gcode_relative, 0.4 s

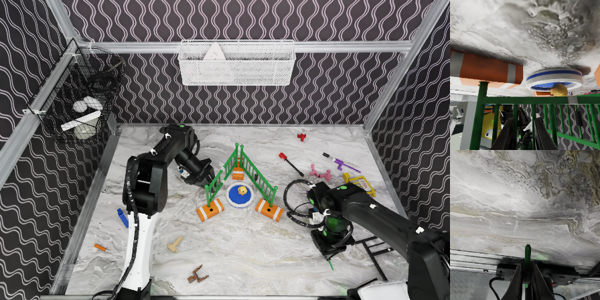R 140 -242 75, -25 -6 -97, 22 -98 0, 11. L 369 106 81, -35 -62 -70, 87 -50 1, 24. Camera -125 56 891, 63 1 -78, 0 -100 -1

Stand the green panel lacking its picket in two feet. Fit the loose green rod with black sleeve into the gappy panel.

T1 G91 G1 X0.0 Y0.0 Z0.0 A0.0 B0.0 C0.0 S0.4
T2 G91 G1 X0.1 Y-0.3 Z0.2 A0.0 B0.0 C0.0 S13.4
